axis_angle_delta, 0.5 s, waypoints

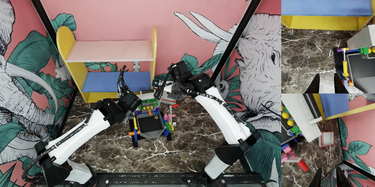R 366 -123 335, 63 9 -78, 77 -24 59, 23. L 283 132 266, 63 11 -77, 9 -99 -7, 23. Camera -112 36 878, 64 0 -77, -1 -100 0

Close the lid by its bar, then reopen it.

right position: -0.6 11.1 -0.6; rotation: -0.56 -0.22 0.80 22.2; gripper: 2.3
left position: -2.5 11.7 -1.2; rotation: -0.30 0.39 -0.87 15.3; gripper: 2.4
